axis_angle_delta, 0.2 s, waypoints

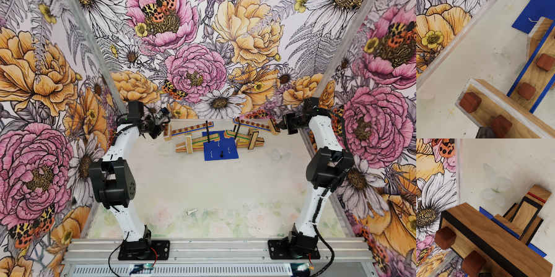R 534 -321 182, 52 47 -72, -75 -16 -65, 0. L 501 271 204, 61 -39 -68, -71 -65 -26, 0. Camera -124 54 866, 64 -1 -77, -1 -100 1

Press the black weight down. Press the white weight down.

right position: -0.1 -0.6 -0.2; rotation: -0.39 -0.92 -0.02 2.6
left position: -2.2 -0.6 -2.7; rotation: -0.42 0.76 -0.49 6.0
